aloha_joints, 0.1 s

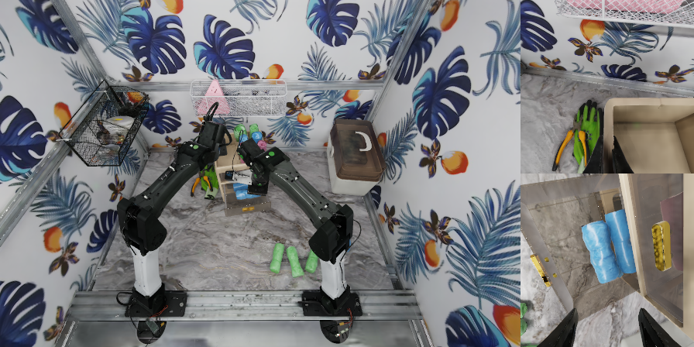R joints 39 111 118 -74 8 -48, 361 -43 220, 36 13 -92, 93 -10 35, 59. L joints -28 115 116 -42 -30 -24, 521 129 274, 81 15 -57, 18 -98 -1, 8. Camera -116 -58 886, 62 0 -78, 0 -100 0
[-0.483, 2.007, 2.031, -0.730, -0.530, -0.416, 0.09, 0.687, 1.939, 2.051, -1.293, 0.140, -0.837, 0.62]

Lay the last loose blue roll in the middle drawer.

[-0.483, 2.007, 2.031, -0.730, -0.530, -0.416, 0.00, 0.646, 1.824, 2.038, -1.435, 0.196, -0.623, 0.63]
